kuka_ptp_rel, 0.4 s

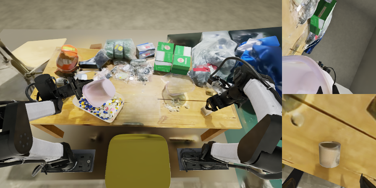R joints -22 77 58 -63 -8 -44, 236 -379 108, 19 8 -98, 39 -92 0, 80. L joints 13 85 27 39 71 -101, 331 223 166, 53 -84 -10, 44 17 88, 10. Camera -83 -3 714, 53 -2 -85, -2 -100 2

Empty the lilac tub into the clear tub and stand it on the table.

R: GRIP(79.2)
L: PTP_REL {A1 -1.24, A2 -2.92, A3 2.25, A4 -9.97, A5 -2.07, A6 5.32}
L: GRIP(0.0)
